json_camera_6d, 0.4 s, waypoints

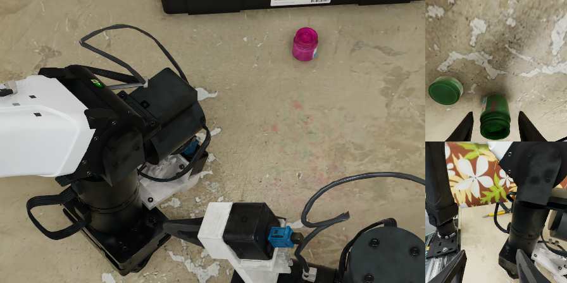R -37 100 563, -96 -21 20, 29 -80 52, 60. L -98 115 738, -1 55 83, 69 61 -39, 51. Camera 716, 0 -54 -84
{"right": {"position": [-0.037, 0.100, 0.563], "rotation": [-0.050, -0.559, -0.828, 0.289, -0.801, 0.524], "gripper": 0.060}, "left": {"position": [-0.098, 0.115, 0.738], "rotation": [0.724, -0.572, 0.385, 0.690, 0.608, -0.393], "gripper": 0.051}}

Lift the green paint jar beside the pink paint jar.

{"right": {"position": [-0.038, 0.100, 0.563], "rotation": [-0.050, -0.559, -0.828, 0.289, -0.801, 0.524], "gripper": 0.060}, "left": {"position": [-0.097, 0.113, 0.737], "rotation": [0.724, -0.575, 0.380, 0.690, 0.611, -0.388], "gripper": 0.015}}
